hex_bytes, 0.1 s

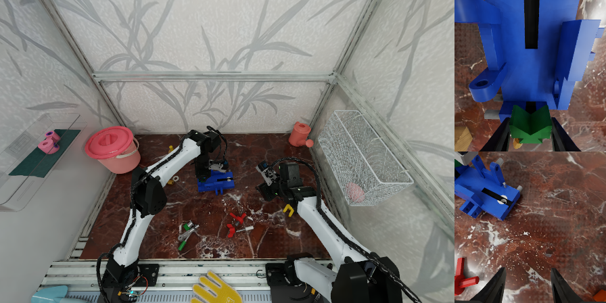R 151 670 363, -39 74 55, 81 0 58, 50. L -111 706 433, -5 100 0, 13 1 -99, 38. Camera 797, 0 77 64, 100 0 0

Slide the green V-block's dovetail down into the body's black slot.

8008008008008008007A27FC7FD816800800800B58
